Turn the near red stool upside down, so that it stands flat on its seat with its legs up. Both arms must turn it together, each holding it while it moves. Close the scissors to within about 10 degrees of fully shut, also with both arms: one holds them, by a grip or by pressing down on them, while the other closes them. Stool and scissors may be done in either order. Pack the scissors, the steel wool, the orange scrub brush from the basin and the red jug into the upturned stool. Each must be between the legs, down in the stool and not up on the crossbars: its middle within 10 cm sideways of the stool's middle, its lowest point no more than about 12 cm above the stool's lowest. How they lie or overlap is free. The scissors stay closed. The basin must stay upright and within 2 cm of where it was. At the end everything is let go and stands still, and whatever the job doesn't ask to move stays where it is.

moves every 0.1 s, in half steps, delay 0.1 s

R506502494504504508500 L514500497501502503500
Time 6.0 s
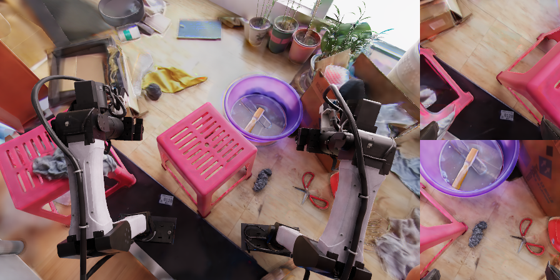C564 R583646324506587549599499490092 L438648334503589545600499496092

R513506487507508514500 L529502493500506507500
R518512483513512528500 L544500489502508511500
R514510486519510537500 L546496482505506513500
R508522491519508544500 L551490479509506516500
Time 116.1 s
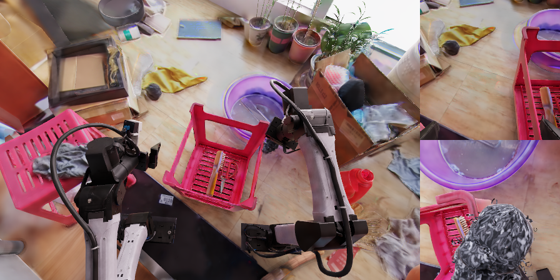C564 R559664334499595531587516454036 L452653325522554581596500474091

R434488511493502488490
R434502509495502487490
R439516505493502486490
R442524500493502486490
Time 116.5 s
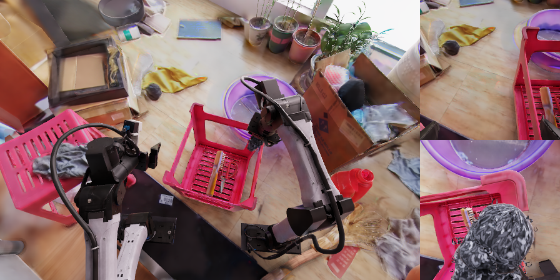C564 R544663336503597524590508458035 L452653325522554581596500474091

R450532495495500487490
R452536492495500487490
R460546488496500488490
R464560485495500489490
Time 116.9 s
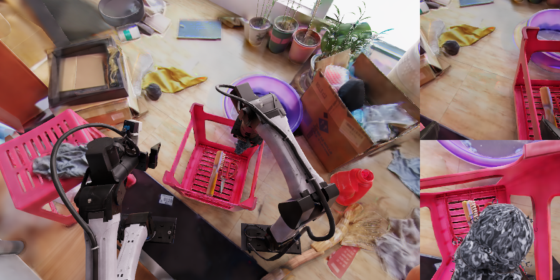C564 R534668335507598519592501460035 L452653325522554581596500474091

R472570481495498489490
R476570479497498491490
R481572478497498493490
R487568477501496496490
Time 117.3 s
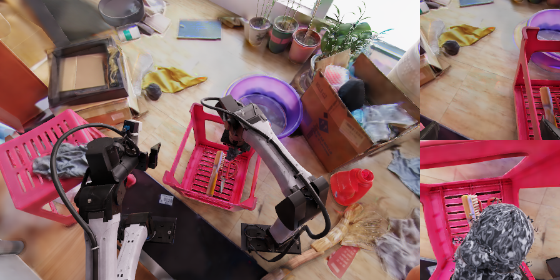C564 R528680333509598517593498463035 L452653325522554581596500474091

R492566476
R493562474501496498490
R495556475503496499490
R497554476503496502490
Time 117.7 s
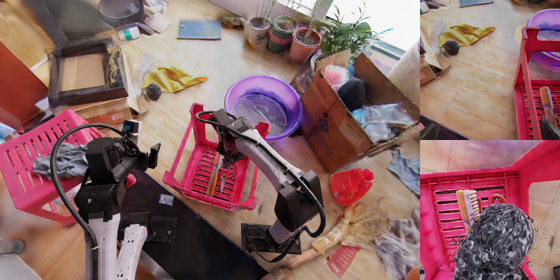C564 R526695331510598515594496465035 L452653325522554581596500474091

R495556475503496502490
R495556475502494504490
R496556473499494504490
R497558472498494503490
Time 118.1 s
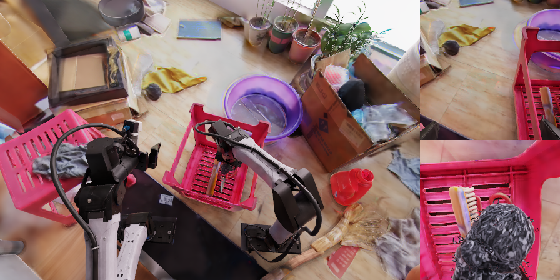C564 R525707329509598516594497467035 L452653325522554581596500474091

R497562472497494505490
R497568469495492504490
R501574467493492503490
R502574465492492502490
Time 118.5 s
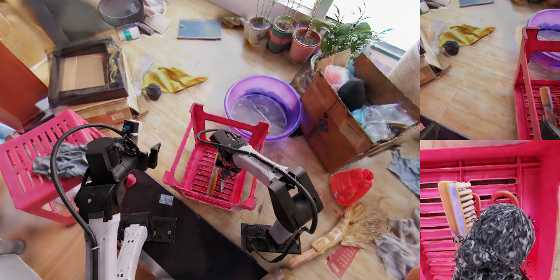C564 R525718326505598517595500468035 L452653325522554581596500474091

R501554469493492500490
R502544472493492500490
R500540478494494501490
R501542477496494499490
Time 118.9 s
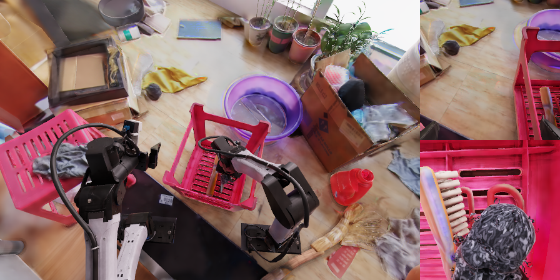C564 R525727324504599515595501470035 L452653325522554581596500474091

R501538477494494498490
R501532481496494499490
R498526484496496499490
R500524483
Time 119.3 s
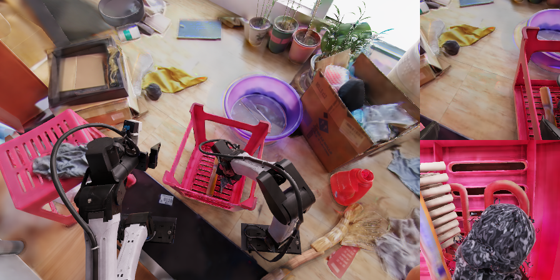C564 R526732323504599515596501470035 L452653325522554581596500474091

R500522486
R500522486
R500524486
R500518486
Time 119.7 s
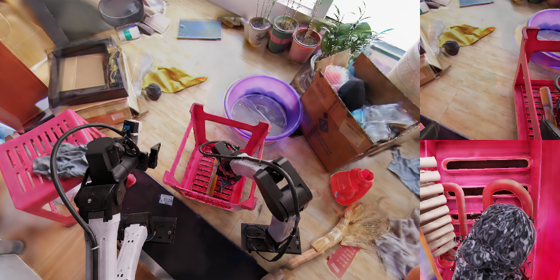C564 R526735322504599514596500470035 L452653325522554581596500474091

R500512486
R500508486
R499506487
R498504489
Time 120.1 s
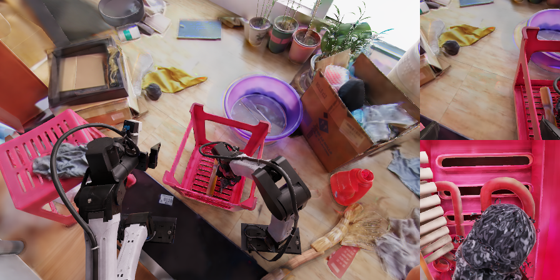C564 R526736322504599514596500471035 L452653325522554581596500474091

R497502493
R499502494
hold
hold
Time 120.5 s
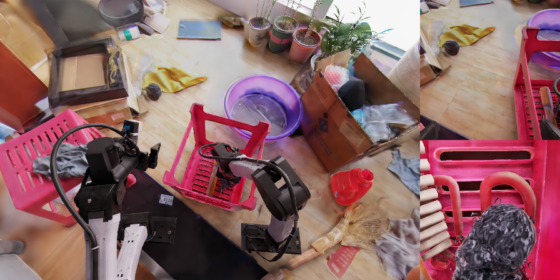C564 R526737321504599513596500472035 L452653325522554581596500474091

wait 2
R500500500500500500522
R500500500500500500522
R500500500500500500518
hold
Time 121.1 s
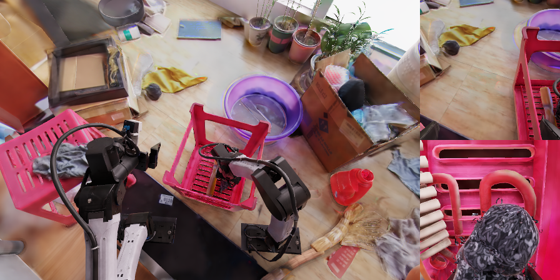C564 R526737320504599513596500472055 L452653325522554581596500474091

hold
hold
R497488508503500502500
R493476514507500504500
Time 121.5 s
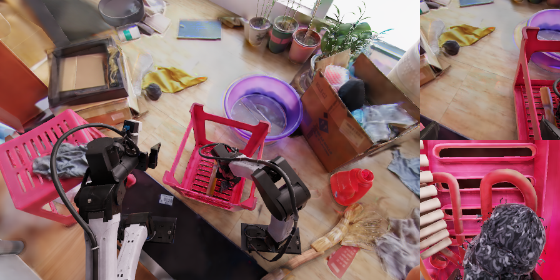C564 R526737320504599513596500472055 L452653325522554581596500474091

R488450521508498506500
R484424530511498505500
R475388551517498507500
R465362573523496508500
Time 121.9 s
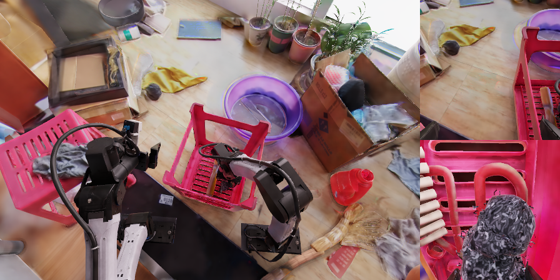C564 R526733320505599511596498473055 L452653325522554581596500474091

R475348573524496504500
R486344568523494501500
R505344557523494498500
R517342553524494497500
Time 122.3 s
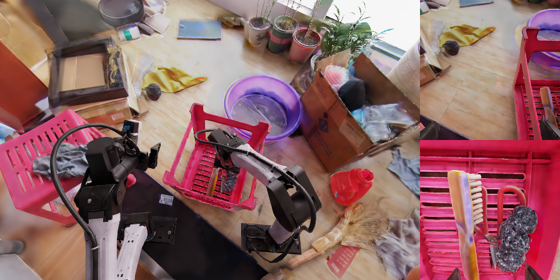C564 R522716326504599514597500475055 L452653325522554581596500474091

R534342542523494498500
R548342540523496498500
R565348529523496498500
R575354521523494501500
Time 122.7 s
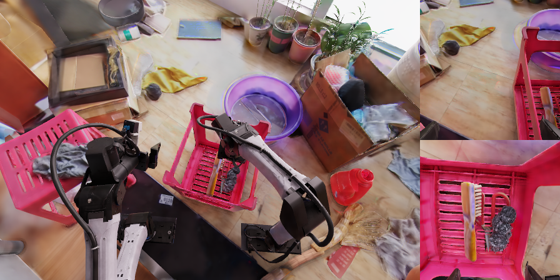C564 R526692329505598518598499481055 L452653325522554581596500474091

R588366509521494502500
R598376501519492501500
R593400495515492503500
R586418490512490503500
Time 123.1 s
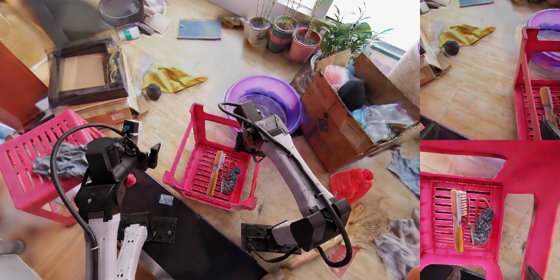C564 R538676329505597522598499482055 L452653325522554581596500474091

R564438490509490504500
R566448489507490504507
R572452486506490506507
R562458486508492506500
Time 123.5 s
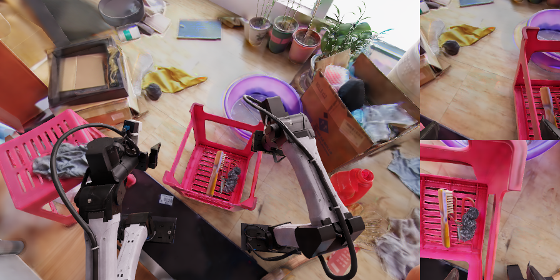C564 R551669327505597523599499485058 L452653325522554581596500474091

R562460486510490507505
R568466485509490508505
R561472485506492506500
R562478484506490506500
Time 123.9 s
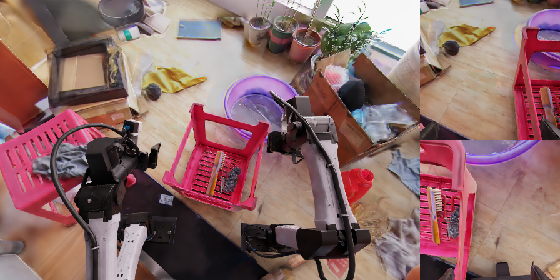C564 R565667325502598522599501486065 L452653325522554581596500474091

R567480483507488507500
R559482484508490506500
R557486480510488507507
R562490476509488508507
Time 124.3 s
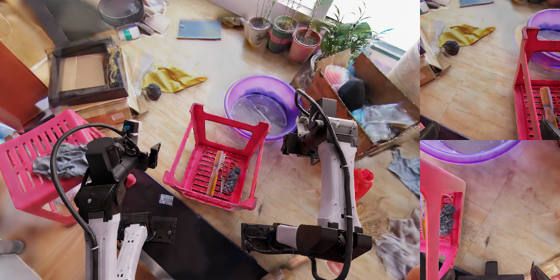C564 R575667323499598521599504487065 L452653325522554581596500474091

R554492476509490508500
R554496476509488508500
R558500474510488509500
R551500479510492507500
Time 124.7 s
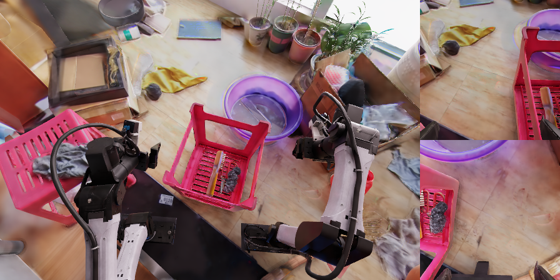C564 R587667320495597524599508490072 L452653325522554581596500474091

R552504480510490507508
R559506480513490506508
R553506483513492506500
R556506482514490505500
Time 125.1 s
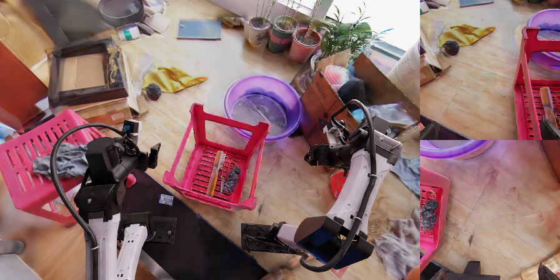C564 R596669316492596526599511491079 L452653325522554581596500474091

R561504481517490504500
R554504484515492503500
R557504483518492502500
R564502483521492502500
